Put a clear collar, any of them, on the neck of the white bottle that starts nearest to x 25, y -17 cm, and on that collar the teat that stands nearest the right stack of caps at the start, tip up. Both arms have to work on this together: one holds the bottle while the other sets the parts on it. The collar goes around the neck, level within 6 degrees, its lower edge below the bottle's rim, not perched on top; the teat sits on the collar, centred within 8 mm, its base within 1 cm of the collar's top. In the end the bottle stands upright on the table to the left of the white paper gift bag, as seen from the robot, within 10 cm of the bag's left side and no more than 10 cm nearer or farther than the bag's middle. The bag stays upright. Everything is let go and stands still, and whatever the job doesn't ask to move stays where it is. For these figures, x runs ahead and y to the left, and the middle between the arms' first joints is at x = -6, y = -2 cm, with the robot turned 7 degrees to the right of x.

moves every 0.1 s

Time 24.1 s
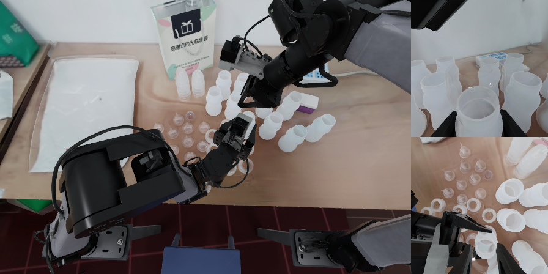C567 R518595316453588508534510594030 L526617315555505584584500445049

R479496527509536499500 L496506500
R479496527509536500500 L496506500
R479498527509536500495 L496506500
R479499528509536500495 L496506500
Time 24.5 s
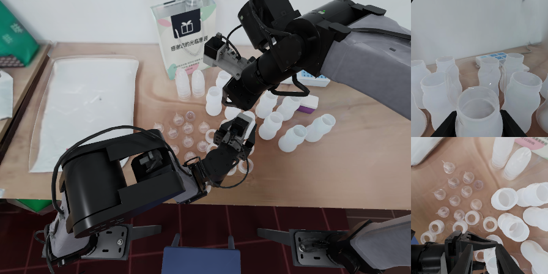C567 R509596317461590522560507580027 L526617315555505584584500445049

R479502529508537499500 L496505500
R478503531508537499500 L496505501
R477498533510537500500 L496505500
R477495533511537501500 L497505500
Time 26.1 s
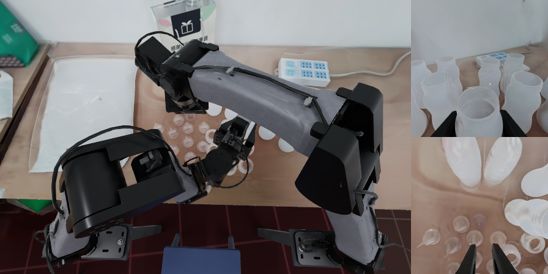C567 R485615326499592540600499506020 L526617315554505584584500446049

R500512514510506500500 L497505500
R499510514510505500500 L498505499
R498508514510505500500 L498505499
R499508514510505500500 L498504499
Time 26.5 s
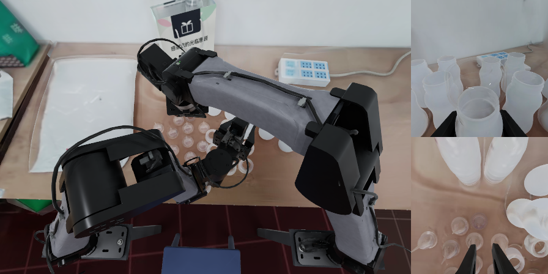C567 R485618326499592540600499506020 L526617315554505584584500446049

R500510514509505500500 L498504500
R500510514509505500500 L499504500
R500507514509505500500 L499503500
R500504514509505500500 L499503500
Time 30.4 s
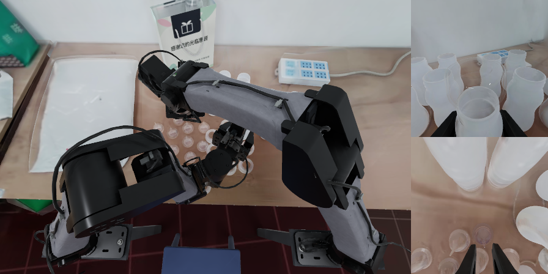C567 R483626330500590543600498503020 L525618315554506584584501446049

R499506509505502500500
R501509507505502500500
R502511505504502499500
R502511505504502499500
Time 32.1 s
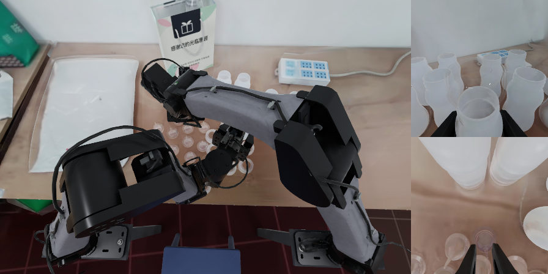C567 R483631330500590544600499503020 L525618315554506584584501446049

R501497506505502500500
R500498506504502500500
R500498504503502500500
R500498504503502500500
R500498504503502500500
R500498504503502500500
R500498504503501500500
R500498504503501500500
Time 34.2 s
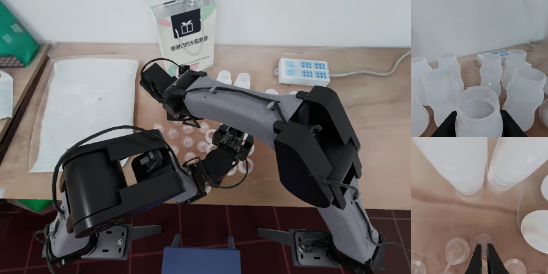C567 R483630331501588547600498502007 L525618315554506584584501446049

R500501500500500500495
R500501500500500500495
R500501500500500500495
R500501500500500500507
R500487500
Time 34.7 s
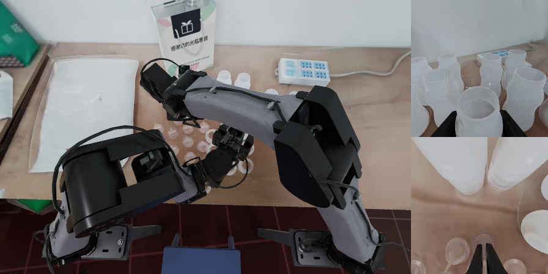C567 R483630331501588547600498502006 L525618315554506584584501446049

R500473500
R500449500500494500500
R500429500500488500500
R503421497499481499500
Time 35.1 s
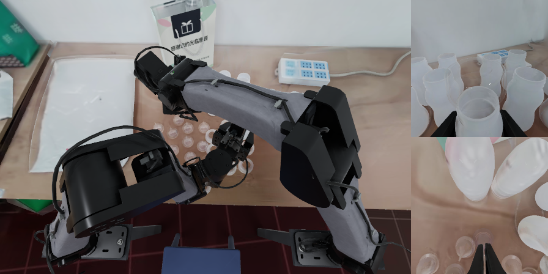C567 R481621333499587549600498506004 L525618315554506584584501446049

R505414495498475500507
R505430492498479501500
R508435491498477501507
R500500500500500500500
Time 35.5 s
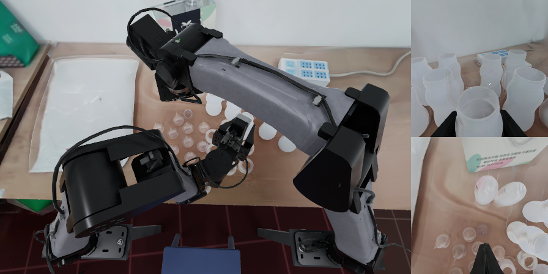C567 R480605333491587549597498522001 L525618315554506584584501446049

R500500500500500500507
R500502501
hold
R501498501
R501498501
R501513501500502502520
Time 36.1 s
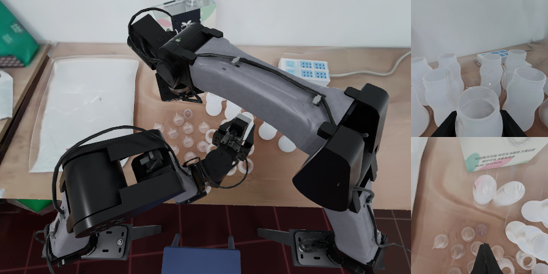C567 R480606333492587548598497522000 L525618315554506584584501446049

R500528501499504503520
R500538501499504503512
R497531504501503504500
R494521506503502505500
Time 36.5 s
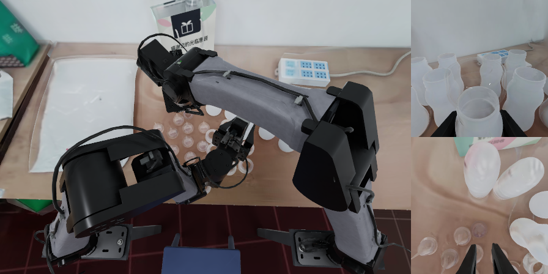C567 R482618332495589546598496520020 L525618315554506584584501446049

R494517507503501505500
R495517506502501504500
R496517505502501503500
R497512504501501503500
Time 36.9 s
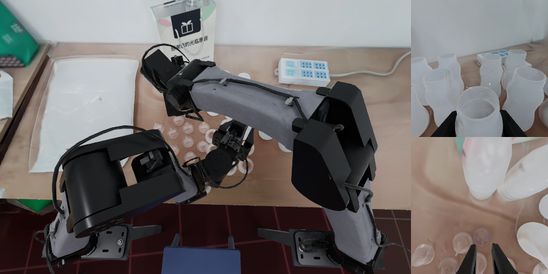C567 R481623332493588547598497519020 L525618315554506584584501446049

R498511503
R498509504
R498510503
R499511502
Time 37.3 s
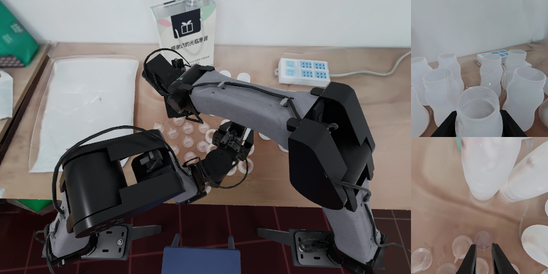C567 R481626333492587548598498519020 L525618315554506584584501446049

R500512502
R500512502
R500509502
R500506502
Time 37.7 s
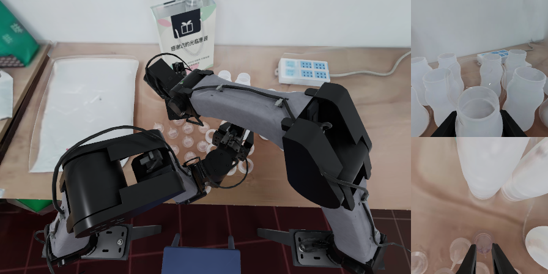C567 R481629333492587548598498519020 L525618315554506584584501446049

R500504502
R500503502
R500503501
R501503501
R501503501
R501503501
R501503501
R501503501
R501503501
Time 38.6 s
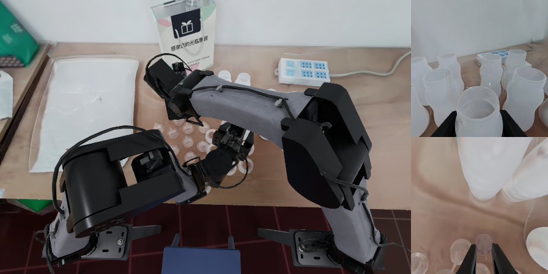C567 R480629333492587548598499519020 L525618315554506584584501446049

R501503501
R501503500
R500502500
hold
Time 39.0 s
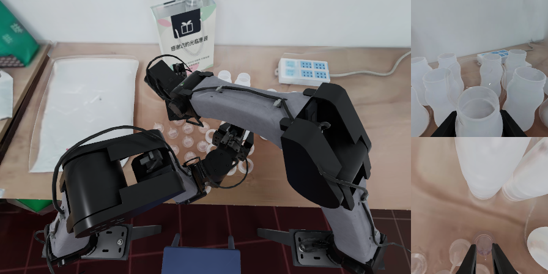C567 R480630333492587548598499519020 L525618315554506584584501446049

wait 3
R499502500
R499504500
R499504499500499500495
R500503499500499500495
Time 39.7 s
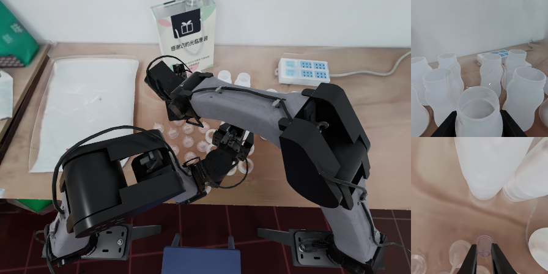C567 R480631333492587549598499519017 L525618315554506584584501446049

R500502499500499500494
R500500500500499500494
R499500500500499500495
R499500500500499500495
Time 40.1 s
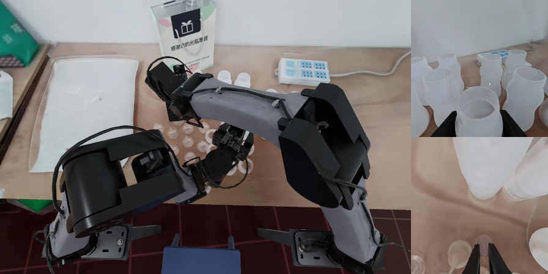C567 R480631333492587549598499519011 L525618315554506584584501446049

R499499499500499500495
R500500500500499500495
R500500500500499500495
R500500500499499500495
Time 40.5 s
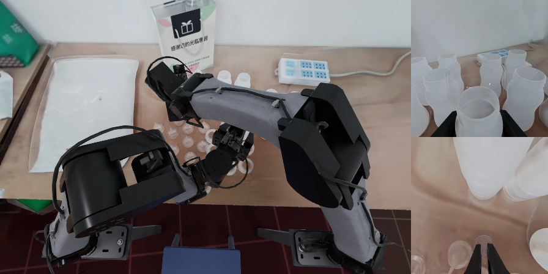C567 R480631333492587549598499519009 L525618315554506584584501446049

R500500499499499500495
R499486499499499500507
R499472498
R499449498499494500500
R499428498500488500500
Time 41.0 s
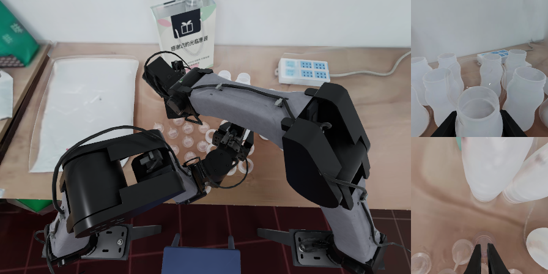C567 R480628333492587549598499519009 L525618315554506584584501446049

R501415496499480500500
R504428495500483500500
R505421494500479501500
R508422490500475500500
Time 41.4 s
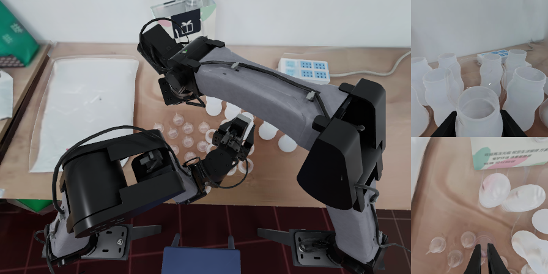C567 R479612335485587547595499531009 L525618315554506584584501446049

R509418487499471499500
R522426480500470500500
R533436474500469500500
R532453472499474500500
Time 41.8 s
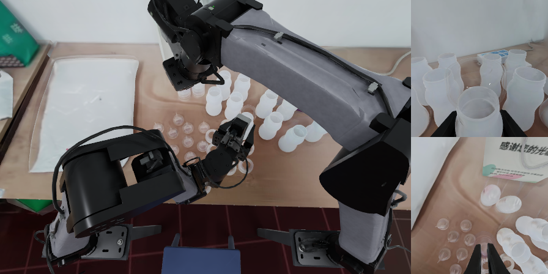C567 R485594333474587541584499554009 L525618315554506584584501446049

R532465472500475501500
R532478470500476501500
R536483468500475501500
R535475473503475504500
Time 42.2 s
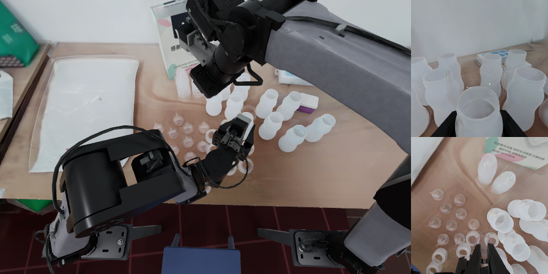C567 R497595326473591532575499566009 L525618315554506584584501446049

R533468477506475507500
R532468476506474508500
R530471476506474507500
R527474476505475507500
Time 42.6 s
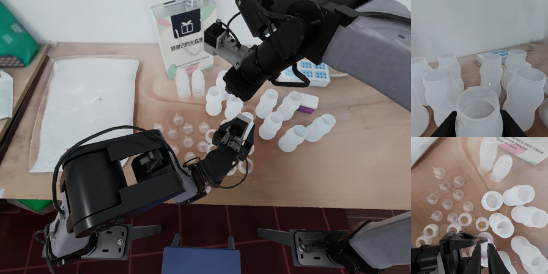C567 R512591321465590526561501579009 L525618315554506584584501446049

R523478476504476506500
R519480475503479505500
R512482476502482504500
R508488476501485504500
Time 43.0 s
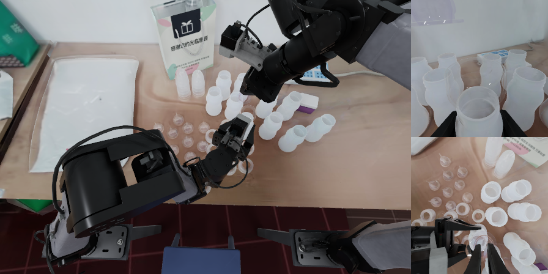C567 R519590319460589523549500587009 L525618315554506584584501446049

R505492478501487504500
R505494479500489504500
R504492483501491505500
R503489485502492505500
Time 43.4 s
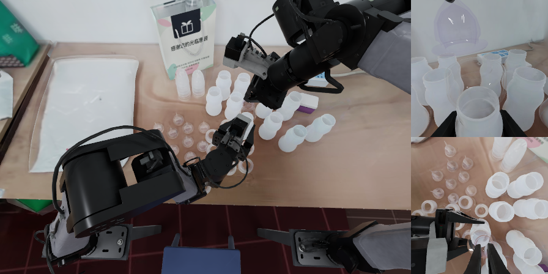C567 R521593316460590519545501589009 L525618315554506584584501446049

R502488486503492505500
R501487488504492506500
R500486490504493506500
R499484492504494506500
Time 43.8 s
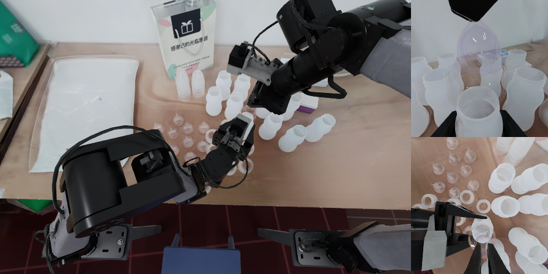C567 R523596314460590516542503591009 L525618315554506584584501446049

R496481493505494506500
R495481493505495506500
R496481493504495506500
R495481493504495506500
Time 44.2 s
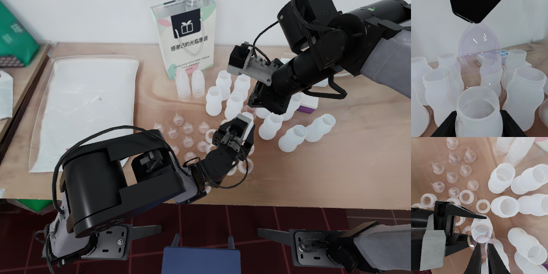C567 R524596314459590516541502591009 L525618315554506584584501446049

R495480493504495506500
R496480493504495506500
R496480493504495506500
R496480493504495506500
R496481493504496506500
R496480493504496506500
R496483494503496505500
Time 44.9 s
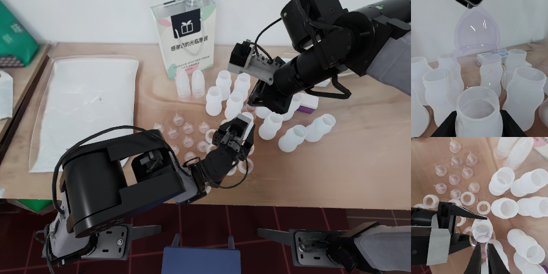C567 R523594314457589517540501592009 L525618315554506584584501446049

R497488495502497504500
R497490495502497503500
R497490495502497503500
R497490495502497503500
R498490495502497503500
R497490495502497503500
R497490495502497503500
R497490495502497503500
R497490495502498503500
R498490495502498503500
R498491496501498503500
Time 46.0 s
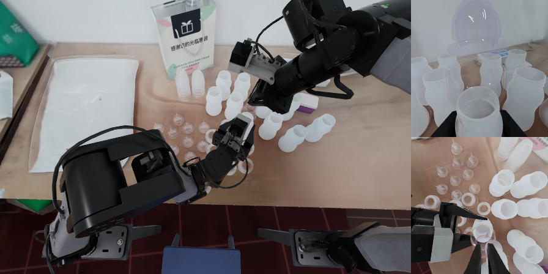C567 R523593313456588518540501592009 L525618315554506584584501446049

R498493496501498503500
R498494496501498503500
R498494496501498502500
R498494497
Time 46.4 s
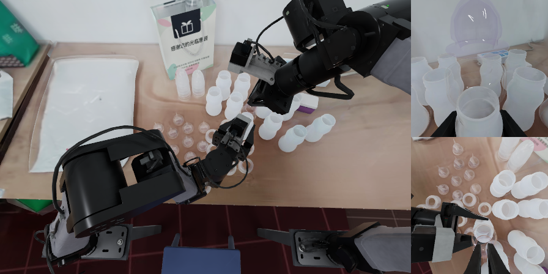C567 R523593313456588517539501592009 L525618315554506584584501446049

R498493497501498502500
R498493497501498502500
R500495499501498502500
R501497501
R501497501
R500501500
R499504499
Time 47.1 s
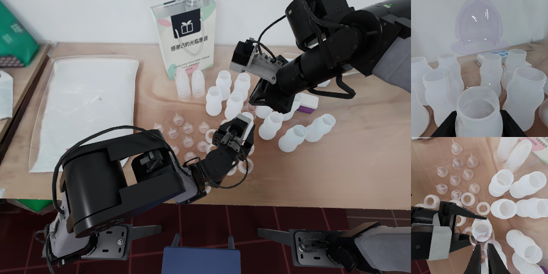C567 R524593314456588518539501592009 L525618315554506584584501446049

R498503499
R498502500
R498502501501499502500
R498502500
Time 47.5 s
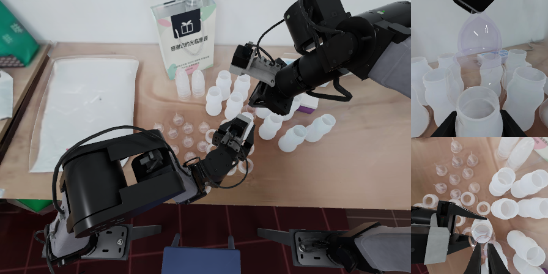C567 R524595314456588518539501592009 L525618315554506584584501446049

R498500499
R498498500
R498498499
R498498499
R498498499
R498498499
R498498499
R499498499
R498498499
R499498499
R499498499
R499498499
R499498499
R499498499
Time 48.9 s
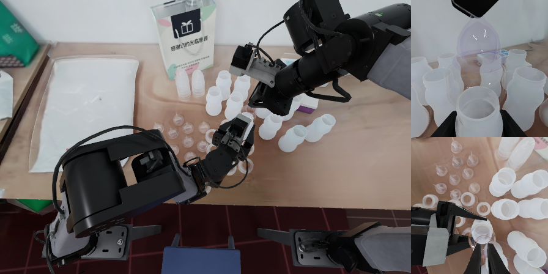C567 R524595314455588518539501592009 L525618315554506584584501446049

R499498499
hold
hold
hold
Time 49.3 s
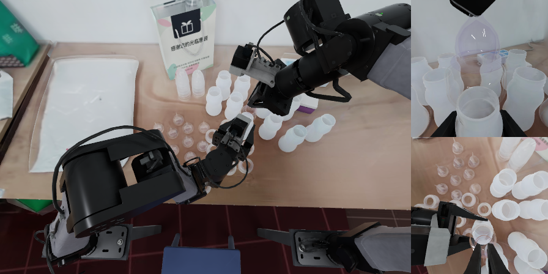C567 R523595313454587517538502593009 L525618315554507584584501446049

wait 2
L500497500
L500495500
L500495500
L500495500
L500494500
L500494500
R500500500500500500521 L500494500
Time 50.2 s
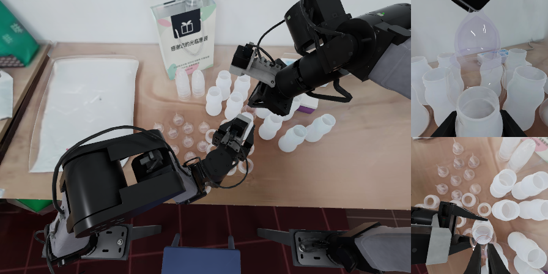C567 R523595313454587517538501593013 L525618315554507584584501446049

R500501500500500500521 L501494500
R500500500500500500513 L501494500
L500494500
L500494500
L500494500
R503490499 L500494500
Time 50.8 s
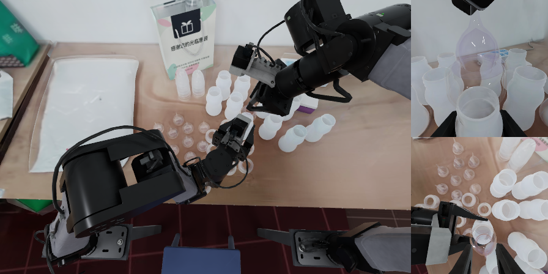C567 R523595313454587517538501593029 L525618315554507584584501446049

R507480498 L500494500
R519472497501505502500 L500495500
R529467495502510503500 L500495500
R539473492502514504500 L500495500
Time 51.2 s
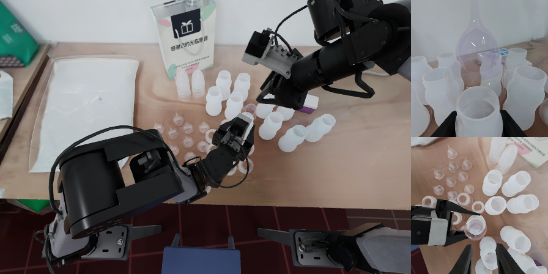C567 R530587315453585525544497590029 L525618315553508584584502446049

R542482490500517504500 L500495500
R530497489496514503500 L500495500
R529502491495515504500 L499483498
R532502493496516505500 L498472497
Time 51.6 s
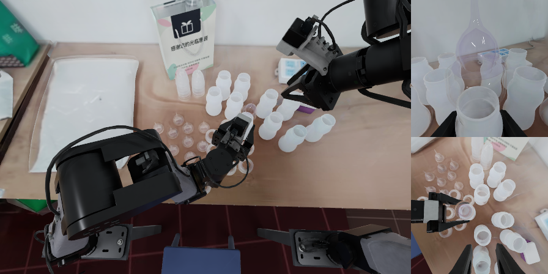C567 R540582314454582534555496583029 L525618314553508584584502446049

R526501494497514504500 L499472498
R529495497499515505500 L499467497
R529494498500515506500 L497470495
R526497498499514505500 L496476494
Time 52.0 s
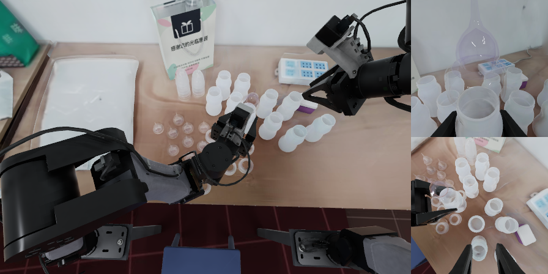C567 R551581312457580541567498574029 L524606314553505584584500446049

R516499500499510504500 L489473496
R503500501499504503500 L482477498499499503490
R498503501498502503500 L481484499498498503490
R498502502498502502500 L474488504499498502490
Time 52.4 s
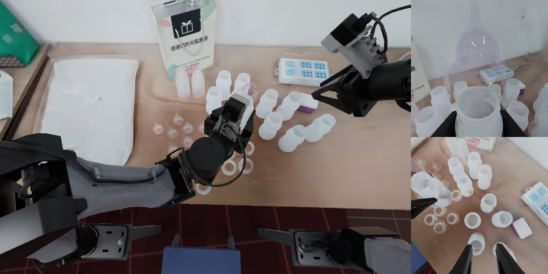C567 R555581312458579545572499569029 L519593312553504585585500447049

R498502502498502502500 L466496509499496503490
R498501502 L457501513498495503490
R498501502 L457500515499495502490
R498502502 L460497514500497500490
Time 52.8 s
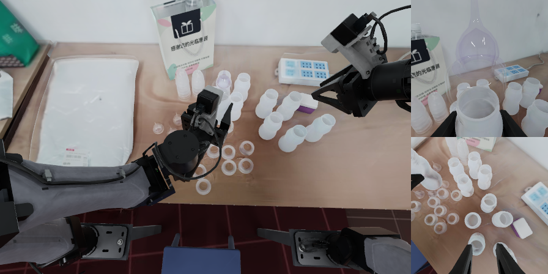C567 R555581312458579545572499569029 L505592316546506589589501454049

R498501502 L461499514500498500490
R499502502 L476500509
R499501503 L478498510500501500490
R499501503 L476498512501501499490
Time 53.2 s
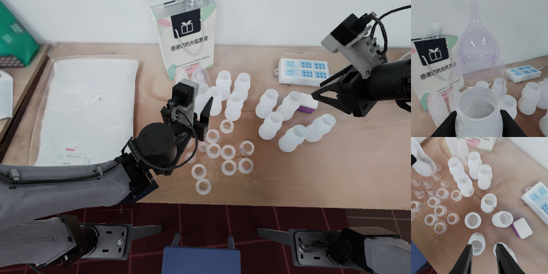C567 R555581312458579545572499569029 L494592320542507590591501458049

R498501502 L466499517500500500490
R498501502 L477500512
R498501502 L480497512501501500490
R498501502 L479499514501502500490
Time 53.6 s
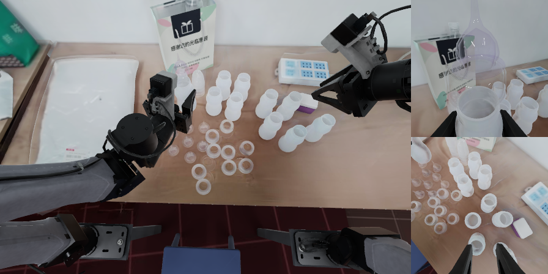C567 R555581312458579545573500569029 L483592325539507592592500461049

R498501502 L469501520501500501490
R499501503 L478500515
R499501503 L482498513502502500490
R499501503 L481497515502503500490
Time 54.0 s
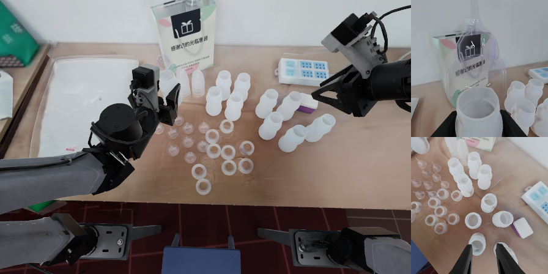C567 R555581312458579545573500568029 L473593330535509593594500465049

R499501503 L470497521502501500490
R499501503 L479496515503501500490
R499502503 L484496516503502500490
R499501503 L485497520503503500490
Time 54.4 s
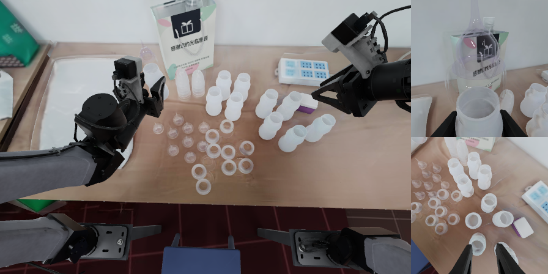C567 R555581312458579545573500568029 L464594335531509595595500469049

R499501503 L477498529503501500490
R499501502 L478500537503500500490
R499502502 L486497542505501499490
R499501502 L489493545506501499490
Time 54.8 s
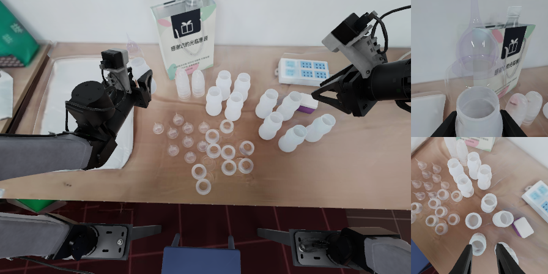C567 R555581312458579545574501568029 L453598345526513596597499474049

R499501502 L492493547507501499490
R499501502 L493494549507500499490
R499501502 L495496550507500500490
R499502502 L498496535506501500490
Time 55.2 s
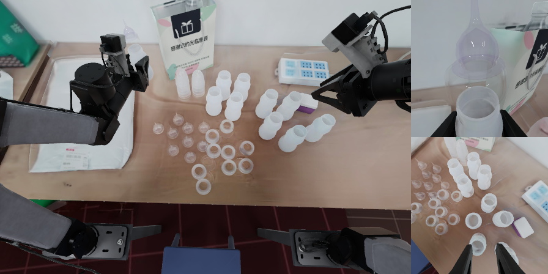C567 R555580312458579545574501568029 L449599359523512597597498477049

R499501502 L497501534506500500490
R499501502 L496506535506499500490
R499501502 L496510539505499500490
R500502502 L495514532505500500490
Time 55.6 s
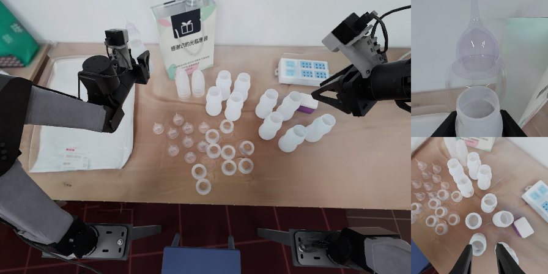C567 R555581312458579545574501567029 L448603368520512597598498480049

R499501502 L497512523506501500490
R499501502 L499512518506501500490
L501506514507502500490
L502502512507502500490
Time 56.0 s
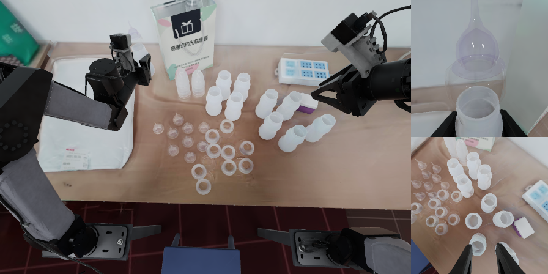C567 R555581312458579544574501567029 L447609370519514597598498481049

L501500511508502500490
L501501510507502500490
L501504510507502500490
L501504509506502500490
